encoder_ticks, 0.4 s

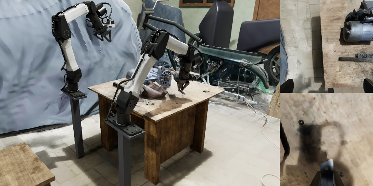R joints 4 127 105 -59 -16 -58, 461 -199 59, 13 30 -95, 89 -45 -2, 17. L joints 14 78 98 -83 7 10, 280 326 304, 48 -1 -88, 2 -100 2, 94. Camera -527 -1066 509, 58 74 -35, 78 -62 0
2093,3495,3245,1374,1861,1392,17,2202,2931,3165,1104,2129,2164,94

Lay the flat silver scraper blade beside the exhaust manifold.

2089,3538,3230,1451,1860,1421,0,2202,2931,3165,1104,2129,2164,94
